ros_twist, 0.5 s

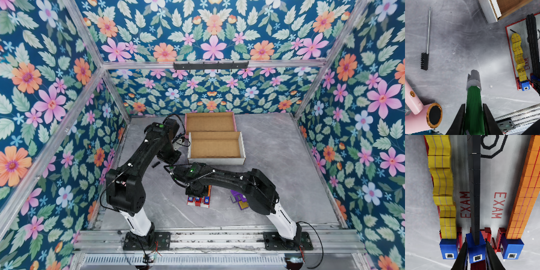R 192 87 38, 0 -1 -100, -10 -100 1, 21. L 309 215 153, 0 0 -100, -50 -87 0, 20. Camera -107 50 910, 61 1 -79, 0 -100 -2

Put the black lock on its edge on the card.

right_twist: {linear: {x: -0.001, y: 0.003, z: -0.006}, angular: {x: -0.14, y: 0.00, z: -0.01}}
right_gripper: {position: 0.000}
left_twist: {linear: {x: 0.000, y: 0.000, z: 0.000}, angular: {x: 0.00, y: 0.00, z: 0.00}}
left_gripper: {position: 0.000}
